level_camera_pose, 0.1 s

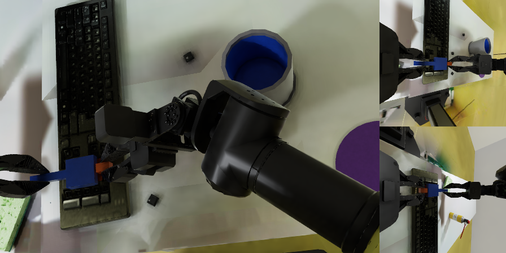R -331 787 186, -80 59 -10, -12 0 99, 16. L -454 786 171, 61 79 6, 11 -1 -99, 15. Camera 849, -21 93 30, 98 22 0
R417697296420559490488500599016 L387697293561579506511499401015

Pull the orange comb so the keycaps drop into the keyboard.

R415697296420559490488500599000 L387696293561579506511499401000
